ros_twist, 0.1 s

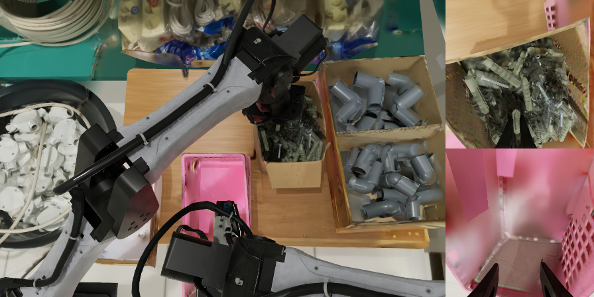R 66 10 73, -2 15 -99, 7 -99 -15, 42. L 361 -98 95, 10 -26 -96, -23 -94 23, 5. Camera 59 4 729, 35 1 -94, 2 -100 0

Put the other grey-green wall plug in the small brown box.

right_twist: {linear: {x: 0.000, y: 0.000, z: 0.000}, angular: {x: 0.00, y: 0.00, z: 0.00}}
right_gripper: {position: 0.042}
left_twist: {linear: {x: -0.001, y: 0.004, z: -0.002}, angular: {x: 0.00, y: 0.00, z: 0.00}}
left_gripper: {position: 0.000}
